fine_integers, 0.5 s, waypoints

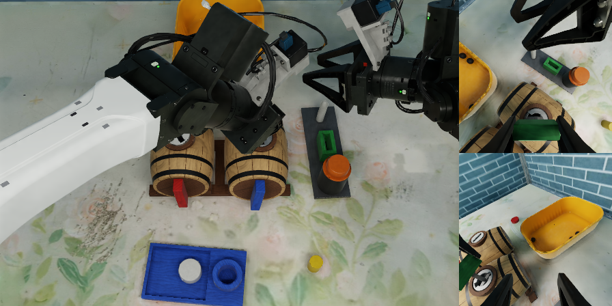R 438 -123 173, 40 84 -35, 83 -50 -23, 48. L 363 -42 168, 37 -49 -79, -79 -62 1, 44. Camera 11 4 730, 46 0 -89, 0 -100 0
43839,-12278,17284,-19231,-8946,-11307,4766,36317,-4219,16835,24498,-11890,8377,4357

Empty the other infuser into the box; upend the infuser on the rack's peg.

43839,-12260,17270,-19239,-8951,-11319,4776,36214,-4032,17715,24712,-11614,8453,0
